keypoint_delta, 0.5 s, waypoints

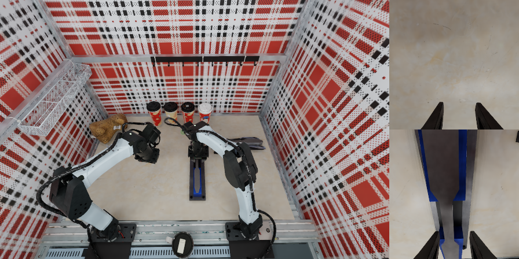R 16 789 448, 1 100 -4, 100 -2 -3, 37. L -221 738 428, 0 96 26, 99 4 -15, 38. Camera 883, 0 76 64, 100 1 0

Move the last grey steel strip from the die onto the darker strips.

R494513499494499504503500507 L496493497515497500506501503
